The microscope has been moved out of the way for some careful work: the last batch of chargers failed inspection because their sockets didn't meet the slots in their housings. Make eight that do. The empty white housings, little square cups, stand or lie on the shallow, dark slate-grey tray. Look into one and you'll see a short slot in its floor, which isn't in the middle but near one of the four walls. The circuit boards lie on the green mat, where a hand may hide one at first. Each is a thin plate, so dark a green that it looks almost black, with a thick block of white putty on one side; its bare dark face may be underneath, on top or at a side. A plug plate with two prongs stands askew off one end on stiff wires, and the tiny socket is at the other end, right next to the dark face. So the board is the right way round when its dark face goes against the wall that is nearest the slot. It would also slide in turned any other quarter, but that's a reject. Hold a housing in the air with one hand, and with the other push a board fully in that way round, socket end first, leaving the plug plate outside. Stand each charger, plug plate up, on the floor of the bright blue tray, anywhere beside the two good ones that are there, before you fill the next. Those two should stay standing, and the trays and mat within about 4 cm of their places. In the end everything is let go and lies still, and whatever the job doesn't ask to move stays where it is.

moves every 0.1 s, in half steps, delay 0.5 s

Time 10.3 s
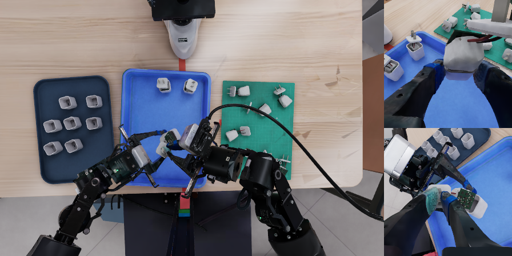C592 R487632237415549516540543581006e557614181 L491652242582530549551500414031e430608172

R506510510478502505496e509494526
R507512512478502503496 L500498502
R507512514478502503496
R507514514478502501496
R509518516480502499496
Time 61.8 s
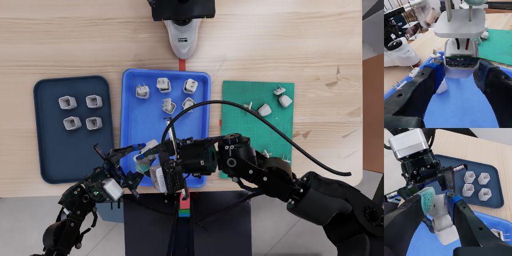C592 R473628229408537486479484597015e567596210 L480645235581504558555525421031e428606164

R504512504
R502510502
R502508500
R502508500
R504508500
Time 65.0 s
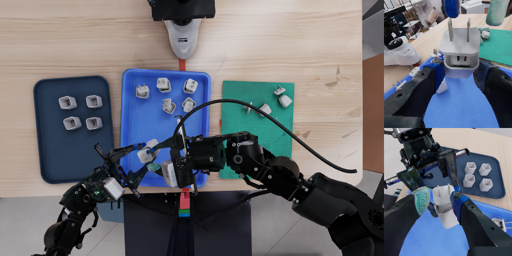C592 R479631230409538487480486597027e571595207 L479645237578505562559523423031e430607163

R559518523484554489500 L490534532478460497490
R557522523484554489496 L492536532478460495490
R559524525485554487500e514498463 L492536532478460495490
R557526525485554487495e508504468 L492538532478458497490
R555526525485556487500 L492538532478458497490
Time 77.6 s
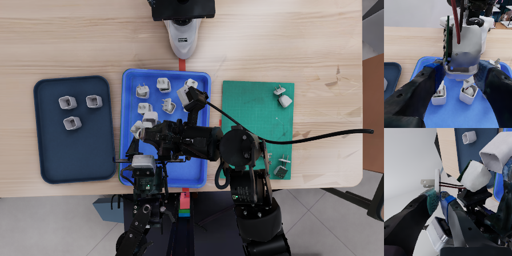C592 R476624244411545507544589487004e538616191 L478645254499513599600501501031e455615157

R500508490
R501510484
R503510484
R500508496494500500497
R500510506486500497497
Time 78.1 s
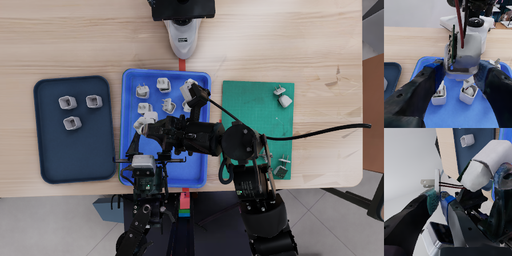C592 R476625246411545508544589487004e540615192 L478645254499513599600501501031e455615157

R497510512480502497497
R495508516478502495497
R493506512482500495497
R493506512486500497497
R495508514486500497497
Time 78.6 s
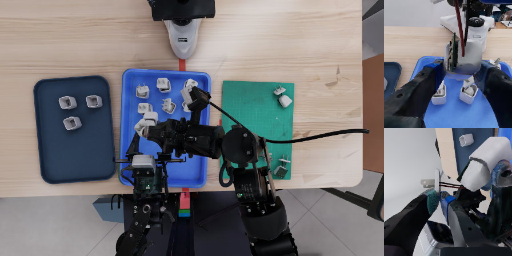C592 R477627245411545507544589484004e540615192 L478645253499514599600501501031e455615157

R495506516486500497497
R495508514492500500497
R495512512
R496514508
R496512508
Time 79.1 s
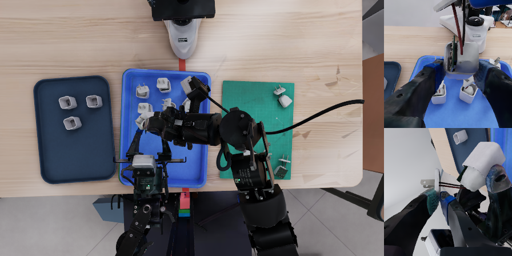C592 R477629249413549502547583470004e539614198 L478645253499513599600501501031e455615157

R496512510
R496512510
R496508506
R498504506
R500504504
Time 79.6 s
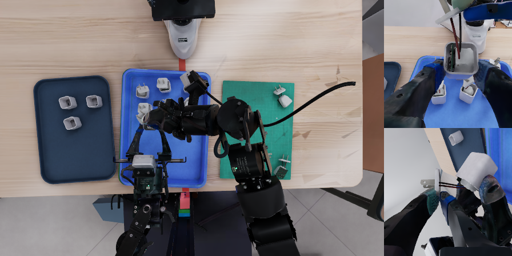C592 R476632251414550499548582467004e538612201 L478645253499513599600501501031e455615157

R500502504
R500502504
R500502504
R502504504
R502502504
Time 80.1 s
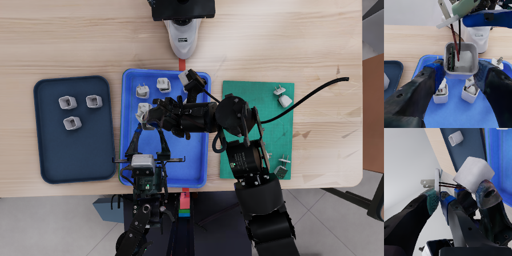C592 R476633251413549498547582467004e537612202 L477646253498514599600502502031e455615157

R502502504
R502502504502502498514
R500500504502502498508
R508494498
R514486495
R528478497 L510518496492510502490
R538476498 L520534493486524505490
R554498495498496490500 L537544490477538511490
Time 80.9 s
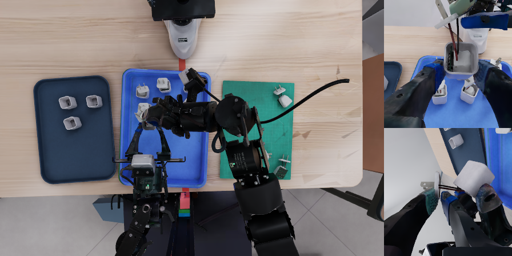C592 R476634253414550501547582468013e538612202 L478645254499513599600501501031e454615157

R564518493499490480500 L547550486471546515490
R583546488497488472507 L557546483471552517490
R593560484496486468507 L559538485475554515490
R603570477492488466509 L555542489475554515490
R603568475492488466506 L551548490475552517490
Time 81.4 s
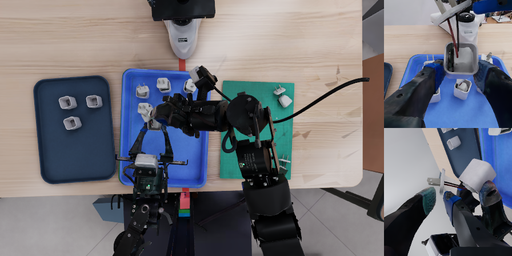C592 R483631253415553500550581468013e542611202 L483649252513520597599503486031e451614158

R605562473492490468508e560478497 L532552498477544517490
R610558469489490469505e560474497 L522552501479540513490
R616554467490490467507 L506546508483530511490
R614548467487492469505 L497540512488524509490
R614540463485494471508 L495538512494512506490
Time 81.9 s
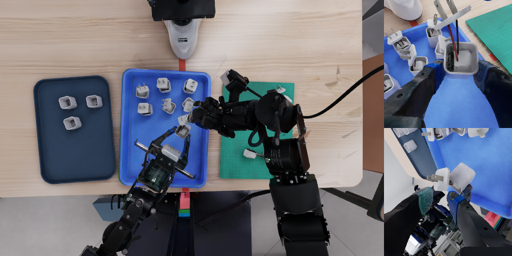C592 R507646250433574492573563472023e554608202 L500661246552545572580503440031e444614167

R618536460485494471505 L494542510
R618532456485494473506e544468494 L500536504
R616528452483496473500e542468494 L502532500
R614522451483496473500 L502522502
R602514459485498477500 L500518502
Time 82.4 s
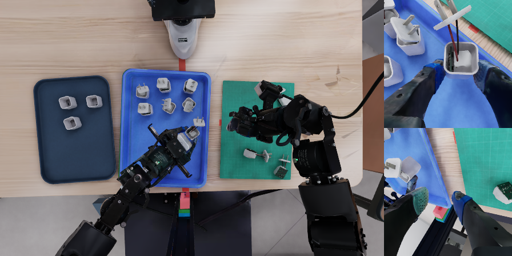C592 R535659244456588482588539473033e566603200 L503672245565558550561500421031e443615178

R580508462487498481500 L500508504
R566504465489500485500 L500504504
R543508470490500490500
R533514474490500492500
R515510481492500496500e506490506
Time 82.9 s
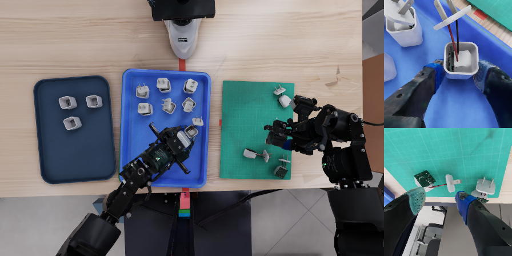C592 R563665234477593472595515474038e574598198 L503679244565558550561499421031e446615181

R505504488494500498500e506490504
R502496496
R502496498
R500496496
R500498496
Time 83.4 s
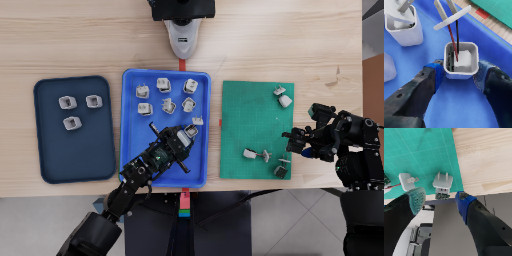C592 R573668228486593466596505474038e576596198 L503679245564558550561500421031e446616181

R500498496
hold
hold
hold
hold
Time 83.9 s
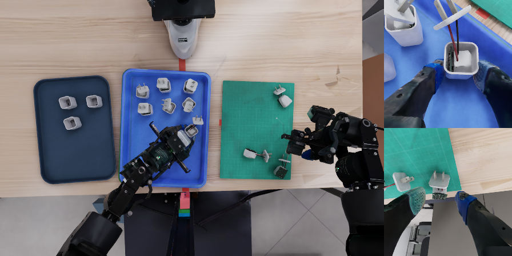C592 R574668228487593465597504474038e577595198 L503679245564558550561499421031e446616181

L500500500498502500523
L500500500498502500523
L500500500500500500520
hold
L500502496
hold
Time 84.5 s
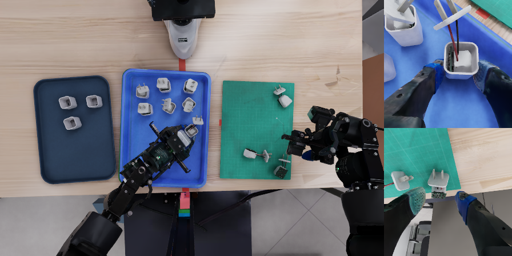C592 R574667228487593465596504474038e577595198 L503679245565558549561499421033e446616181

hold
L494492496
L490484492
L483472487
L471470483
L467464480
L465462476
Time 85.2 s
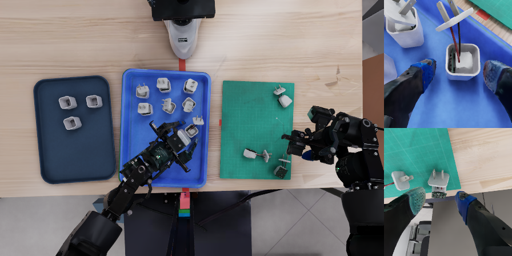C592 R574667228487593465597504474038e577595198 L503679245565559549561499421053e445615181

L451464482502486500500
L435468487504474500500
L408480490504462500500
L392486491506454500500
L380494494506452500500
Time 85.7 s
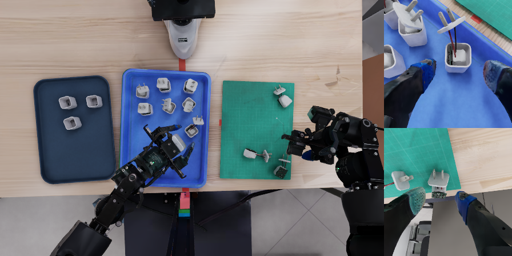C592 R574667228487593465597504474038e577595198 L499670242565558549561499421053e439613175

L384498492506452498500
L382502496506450500500
L384502498506450498500
L384504500508450498500
L382508502508450498500
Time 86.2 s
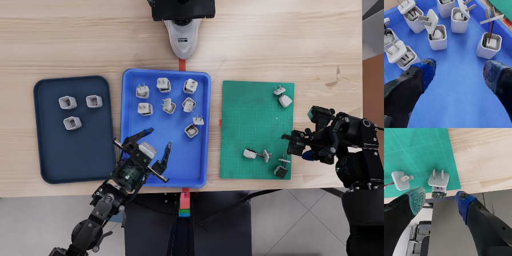C592 R574667228487593465597504474038e577595198 L478663243546552572584502445053e433609163

L386510505506450498500
L386510507508448498500e532518494
L395510509510452496500e536522504
L405514509508454494500
L425512512508464496500
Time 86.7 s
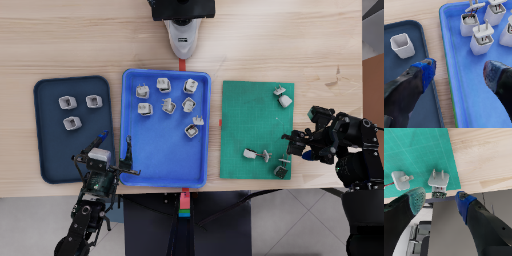C592 R574667228487593465597504474038e577595198 L449662245511545589599504486053e433606156

L439508515508470498500
L457512514506478498500
L467514512506482498500
L484508509504490500500
L494502508
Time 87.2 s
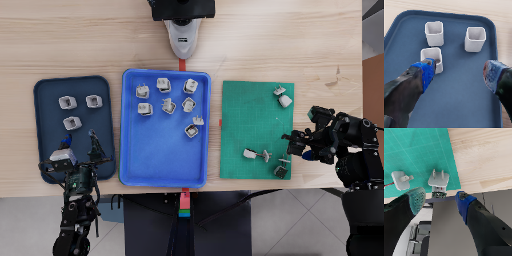C592 R574667228487593465597504474038e577595198 L424665247477540589597502524053e438610156

L498496506
L498498502
hold
hold
R494518496502502502500 L498518508
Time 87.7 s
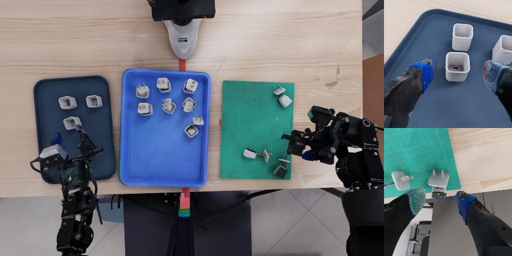C592 R574667228487593465597504474038e577595198 L417668248467537586593500536053e441613161

R486536491506502502500 L497538512502498500500
R489546487 L497546516
R487548483 L503542518
R492538490 L501530516
R494530490 L501524514
R496522492 L501514512500500498490
R496516494 L502508510500500500490
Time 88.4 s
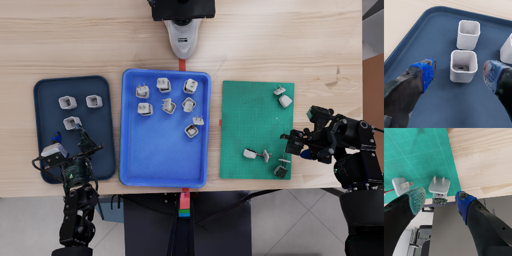C592 R573672228486594468596505474038e576596198 L416674249465537586593501538053e442614166

R498508496498500500489 L504502506502502500485
R498504498498500500489 L504502502500502500490
R496504500500498500493 L504502502500502500495
R496504500
R496504498
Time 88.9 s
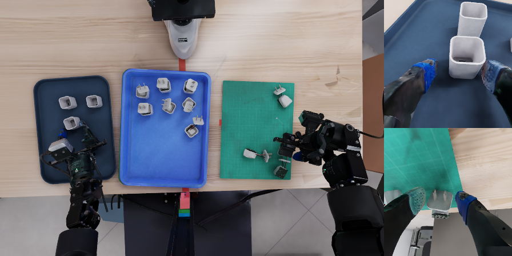C592 R572678226486593467596505473038e573599199 L415680251464536586592500538044e445615174

R496502498
R498502498500500500473 L502500500500500500465
R500502498500500500473 L502500500500500500465
R500500500500500500486 L500500500500500500470
R500500500500500500486 L500500498500500500470
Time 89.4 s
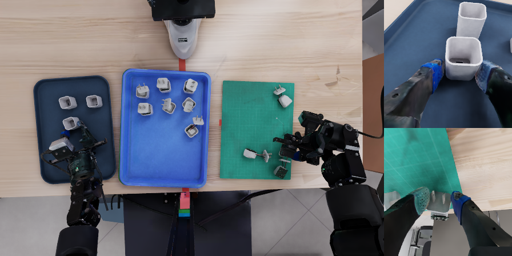C592 R572678226486593467596505473028e572599199 L416680251465536586593500538035e445616175

R500500500500500500486 L500500500500500500470
L498500498
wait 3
R490480500502496502490 L506482500500504500490
R482460499504490502490 L514464499502506500490
R466442500514474507490 L533454490506522502490
R454434502521460511490 L545460480506536504490
R434430499525450513490 L561464475506548506490
R424428498527446513490 L573462475508554506490
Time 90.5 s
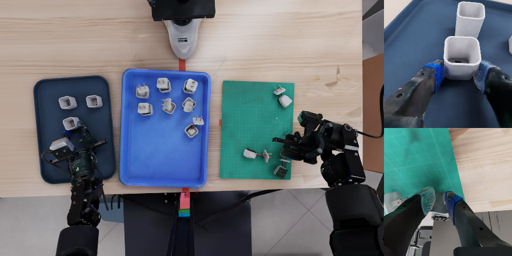C592 R571678226486594467596505474015e574598197 L417679252466537587593499536031e444615173

R418428500527444515490 L579462476510558506490
R418430500527444515490 L581464476510558506490
R418434500529444513490 L581468478510556506490
R416436500529444513490 L583468480512556505490
R414438500529442515490 L583468480512556505490
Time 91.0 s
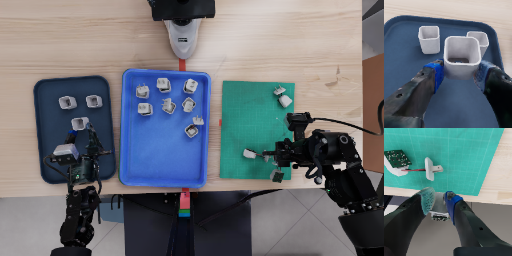C592 R558663226487597479598516509015e581593191 L431668251495529596600499506031e439612164

R412438500529442515490 L583468484512556505490
R410440500527444513490e490498534 L585466488514556505490
R406440502527444515490e484500543 L585466490514556505490
R408442504529442515490 L585466490514556505490
R406442504531442516490 L584466492516556505490
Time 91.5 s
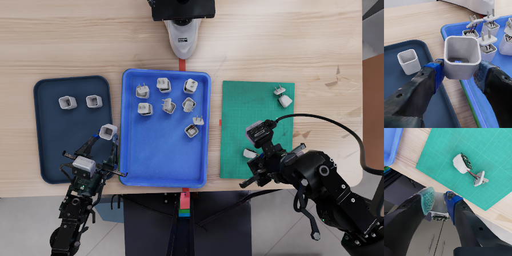C592 R537647226480598495579519558015e583590191 L454660245541521589590504457031e432608162

R406446502529444513490 L584466492516556505490
R406446502527446513490 L586466492516556503490
R416456502525452513490e463490560 L580466494516552501490
R426462504523456511490e469480557 L578468496516548501490
R446476507520466507490 L566476499512538503490
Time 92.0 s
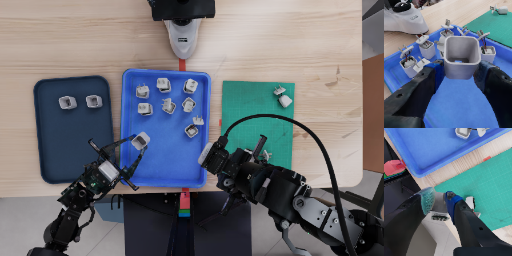C592 R515634227467594506540508591015e579591199 L477654239578516560559512420031e429607169

R452484508514474507490 L556478501510532500490
R470500509510482504490 L542482500508524500490e506492550
R480508509508486504490e495488514 L536486502508520500490e504490546
R494510506504492500490e504486510 L518494503506512502490
R502504506 L504496508
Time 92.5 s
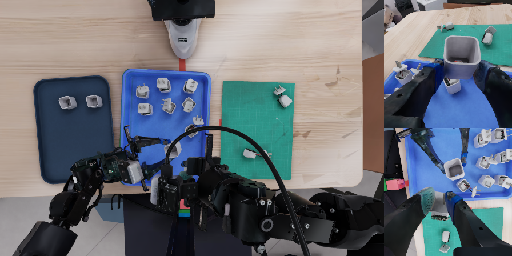C592 R494623227454588509501490600015e570592211 L496648235596514522519522404031e430607181

R506502506 L500498504
R504500504
R504500504
R504500504
R504502504
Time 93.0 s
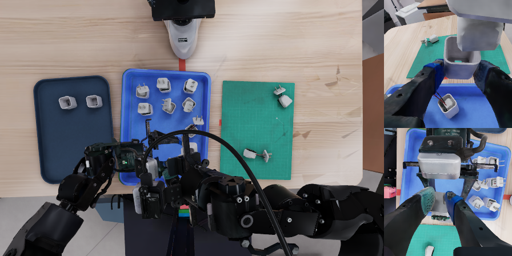C592 R489624228450587508490485598015e567591214 L503646234599514509505526404031e431607189

hold
hold
hold
hold
R504504506
R506510510
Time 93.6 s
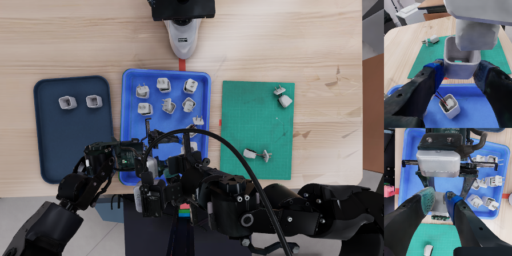C592 R490624228451587508490485598015e567591214 L503646234599514509505526404031e431607189

R506510510
R504510502
R504510500
R502510502
R500508502
R494504506
R491502514
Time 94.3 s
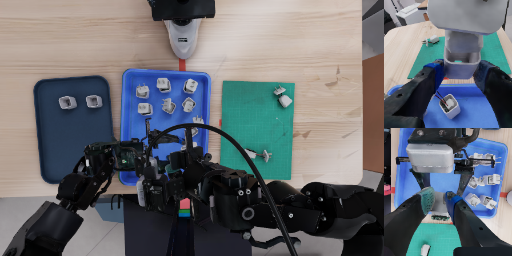C592 R490625231451587509490484598015e568591214 L503646234599514509505526404031e431607189

R491502514
R498502506508498506490
R504502502516494511490 L502498496
R510504496517494515490 L504496494
R512504491515494517490 L504496494
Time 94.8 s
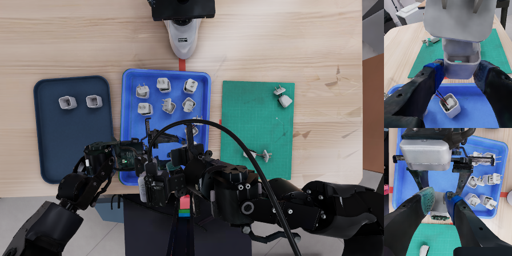C592 R490627232451587508490485598015e568591213 L502646235599514510506526404031e431607189

R514506491515494515490 L502498496
R514508491513494513490
R514510491511494513490
R514512493512496511490
R512516497506500504490
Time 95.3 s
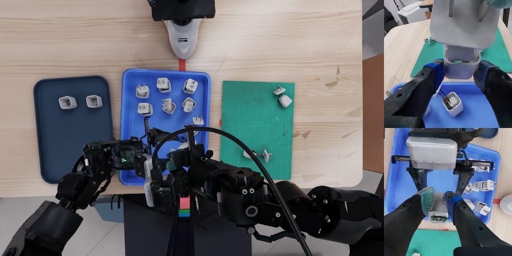C592 R491627231442580513486474596015e572591209 L502646235598514510506527404031e431607189

R510520500
R506516502 L498504502
R506520502
R506520504
R506520504
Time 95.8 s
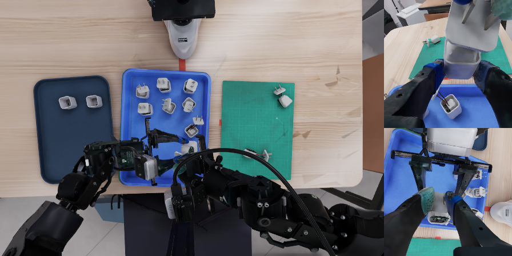C592 R494630230434573518484463591015e579590202 L503645235599513509506526404031e431607189

R504512502
R502508500
R502506498
R502504498
R502504500
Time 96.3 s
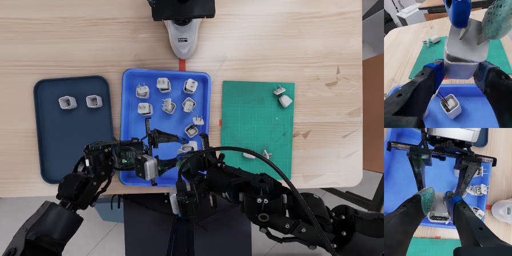C592 R495633231433572519485462591015e579590200 L503646235599514509506527404031e431607189

R502504500
R502504500
R502504500
hold
hold
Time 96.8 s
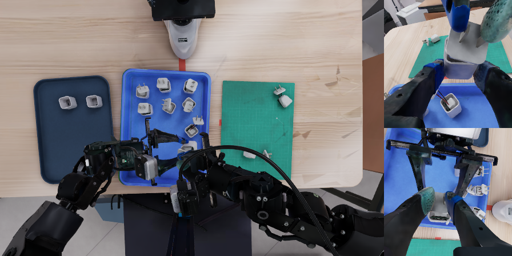C592 R495633231433572519485462591015e579591200 L502646235599514509505527404031e431607189

R502502500500500500514
R502502500500500500513
R500502500500500500511
R496496498
R496496498
R496496498
R498486496
R502478492
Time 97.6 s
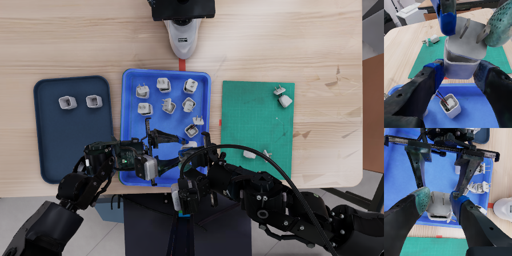C592 R495635231434573519486463592027e579590200 L503646235599514509505526404031e431607189

R507466488 L486502501496490500490
R508458490 L474502505492480500490
R528464507502514498500 L460514508488470501490e471488471
R547478524502526494500 L451528514486464505490e473488471
R568504545502540492500 L455544514482460507490
R580522554502546490500 L461548518482456505490
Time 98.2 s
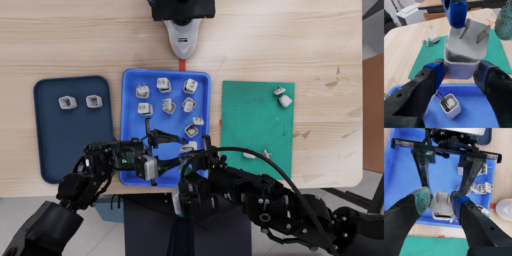C592 R496632229434573517485465592027e581589199 L503646235599513511507525404031e430606188

R587538556499550488505 L467550520482454503490
R587542560499552488505 L471554523482454501490
R587544562499554488500 L481556519480454499490
R585546560498554490500 L485560519480454501490
R585548560498554490500 L491556516482456501490
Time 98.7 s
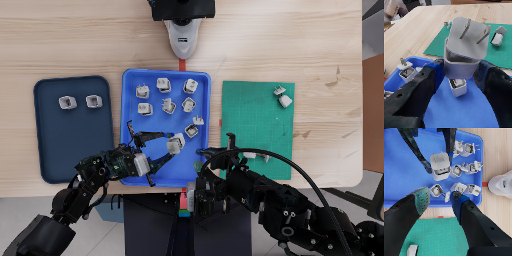C592 R508630235444576533506464593027e585584195 L493652241589519541538515409031e428607182

R581550558498552490500 L493554514484458501490
R577552560498552490500 L498548508486464499490
R579552560498552490500e472546509 L500542504488470497490
R577554560498552490505e465550512 L502534504490478500490
R577554558498554490505 L500530504492482500490
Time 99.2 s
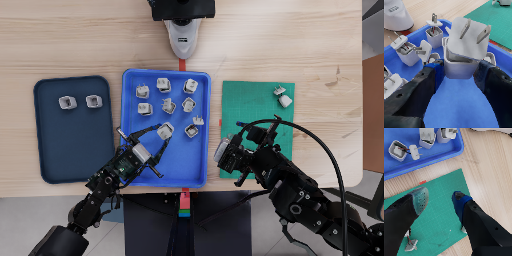C592 R530641250472580553544462581031e586584193 L486665248566528570571505430031e434611176

R572552553498550492500 L500526504496490500490
R564546553500546492500 L500526502
R552536547502538492500 L502520504
R540532536500530494500 L504514506
R529526527500524496500 L506510506
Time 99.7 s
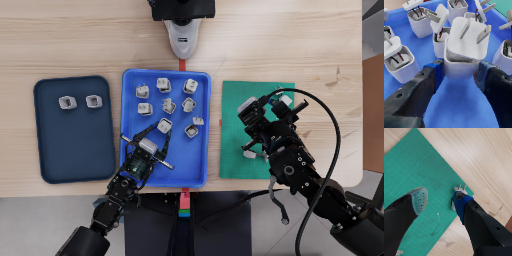C592 R549655263505583556571458556035e579592196 L485674250547536580586500449031e442615174

R521520525502520498500 L506508504
R509508516502510498500 L504502504
R504500510 L504502502
R498496508
R496496506
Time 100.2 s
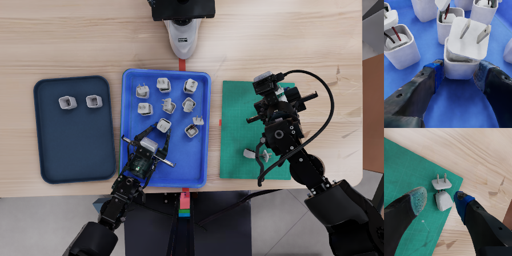C592 R562665272527582550582453533035e571599201 L484680250545537581588500452031e446616176

R496496506
R496496506
R496496504
hold
hold
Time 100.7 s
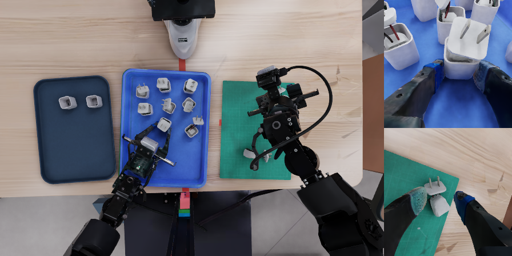C592 R563666273530582549583452529035e568600204 L484680250545536582588500452031e447616178

hold
L502500498498500500523
L500500498498498500523
L498502498500498500519
hold
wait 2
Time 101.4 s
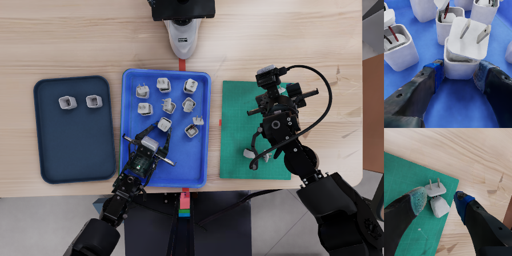C592 R563666274530581549583452529035e567600204 L484681251545536582588500452033e447616178

hold
L496492494
L493486488
L485478475
L473476469
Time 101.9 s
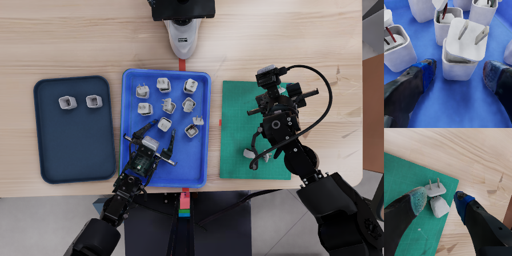C592 R563666274530581549583452529035e567600204 L485680251545536582587500452052e447616177

L470472463
L470470459
L449466474494488502500
L430462491492476504500
L403464517490464504500
L388470533488460503500
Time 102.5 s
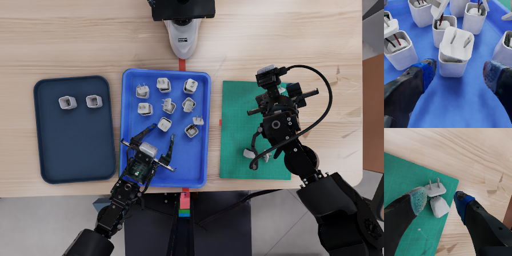C592 R563666274530581549583452529035e567600204 L483674246546535582587499451052e441614171

L380478548490456504495
L381482556490456504495
L391490557490460504495
L399488563496462504500
L417496556496468504500e514514533
